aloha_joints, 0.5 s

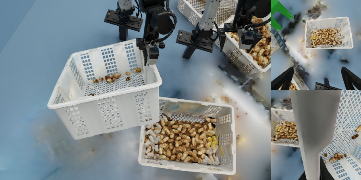R joints 37 90 98 -58 18 12, 355 -7 487, 68 13 -72, 28 -96 10, 10. L joints 20 69 105 -86 0 12, 230 293 556, 61 22 -77, 19 -97 -13, 94. Camera 735 8 1297, -30 -3 -95, -28 96 6
[0.348, 1.201, 1.824, -1.496, 0.007, 0.208, 1.00, 0.643, 1.570, 1.719, -1.011, 0.314, 0.207, 0.11]

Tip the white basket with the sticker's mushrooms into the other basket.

[0.348, 1.201, 1.824, -1.496, 0.007, 0.208, 1.00, 0.665, 1.580, 1.832, -0.960, 0.350, 0.239, 0.00]
